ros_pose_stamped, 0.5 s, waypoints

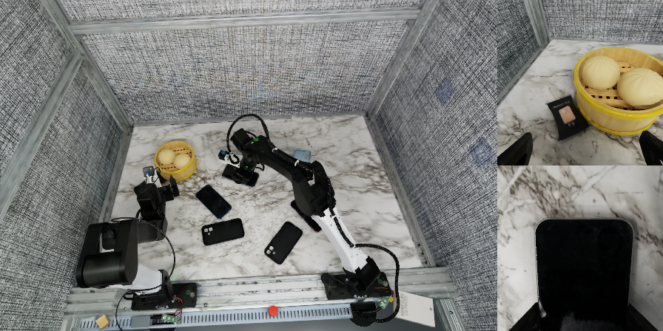R 438 48 15, 14 29 -95, 90 -43 0, 71. L 378 353 99, 91 21 -36, 21 -98 -4, 94. Camera -117 21 921, 55 -1 -83, -5 -100 -3
right_pose: {position: {x: 0.4385, y: 0.0482, z: 0.0146}, orientation: {x: -0.834, y: -0.528, z: -0.137, w: 0.086}}
right_gripper: {position: 0.0710}
left_pose: {position: {x: 0.3783, y: 0.3534, z: 0.0992}, orientation: {x: -0.821, y: -0.076, z: -0.561, w: 0.075}}
left_gripper: {position: 0.0944}

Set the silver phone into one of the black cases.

right_pose: {position: {x: 0.3946, y: 0.0547, z: 0.0558}, orientation: {x: -0.800, y: -0.579, z: -0.130, w: 0.096}}
right_gripper: {position: 0.0596}
left_pose: {position: {x: 0.3784, y: 0.3534, z: 0.0995}, orientation: {x: -0.821, y: -0.076, z: -0.561, w: 0.075}}
